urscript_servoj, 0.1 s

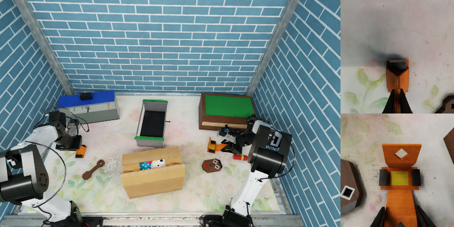R joints -24 115 75 -56 -38 -101, 348 -345 34, 16 59 -79, 96 -27 0, 39. L joints 16 94 61 -42 4 15, 329 385 58, 26 0 -97, 1 -100 0, 6. Camera -132 -48 875, 64 -2 -77, -1 -100 2
servoj([-0.4111, 2.0060, 1.3020, -0.9720, -0.6700, -1.7572]) # right
rq_move(150) # right
servoj([0.2785, 1.6383, 1.0665, -0.7403, 0.0681, 0.2595]) # left
rq_move(239) # left

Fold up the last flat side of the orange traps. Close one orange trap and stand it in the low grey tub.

servoj([-0.3808, 1.9731, 1.2964, -0.9605, -0.6003, -1.7103]) # right
rq_move(255) # right
servoj([0.2777, 1.6195, 1.1017, -0.7953, 0.0682, 0.2593]) # left
rq_move(255) # left
